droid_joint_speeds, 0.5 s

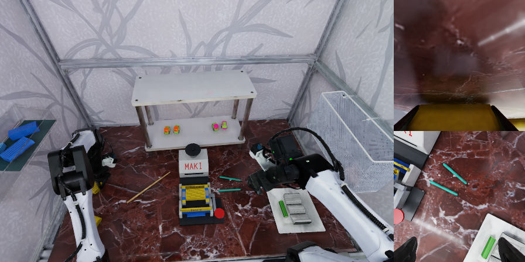R joints 14 64 58 -55 -5 -11, 255 -227 184, 41 19 -89, 43 -90 0, 88. L joints 15 140 113 -79 -17 43, 374 451 19, -33 21 -92, -53 -85 0, 76. Camera -116 22 828, 70 -4 -72, -6 -100 0

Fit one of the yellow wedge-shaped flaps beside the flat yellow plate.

[0.00, 0.00, 0.00, 0.00, 0.00, 0.00, 0.00, -0.14, -0.15, -0.14, -0.06, 0.11, -0.38, 0.27]
